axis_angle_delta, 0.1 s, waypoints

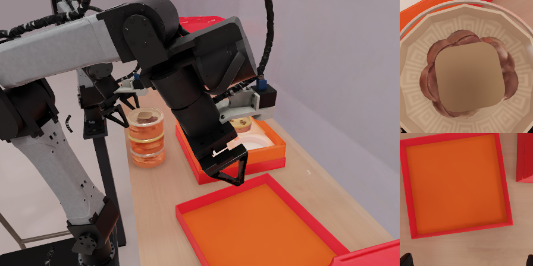R 247 -397 295, 46 0 -89, -1 -100 -1, 93. L 128 60 151, 47 -27 -84, -50 -86 0, 86. Camera 92 -737 586, 26 80 -54, 95 -30 1

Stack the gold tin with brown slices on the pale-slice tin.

right position: 0.0 0.0 0.0; rotation: 0.95 -0.05 0.30 0.4; gripper: 9.3
left position: -0.2 0.1 -0.2; rotation: 0.89 0.45 -0.02 0.8; gripper: 9.3
